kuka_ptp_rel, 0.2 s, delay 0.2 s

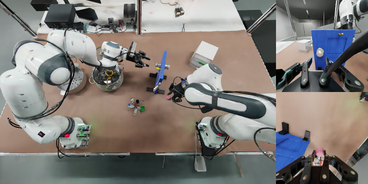R joints 25 -30 34 -166 57 143 90, 188 -197 182, -7 35 -93, -98 -21 -1, 32. L joints -37 34 0 -104 -97 119 136, 463 -57 205, -20 -94 -28, -98 21 0, 56. Camera -51 22 935, 35 1 -94, 0 -100 -1

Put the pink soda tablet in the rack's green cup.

R: PTP_REL {A1 0.44, A2 0.71, A3 2.56, A4 0.93, A5 0.67, A6 1.58, A7 3.86}
R: GRIP(0.0)
L: GRIP(56.2)
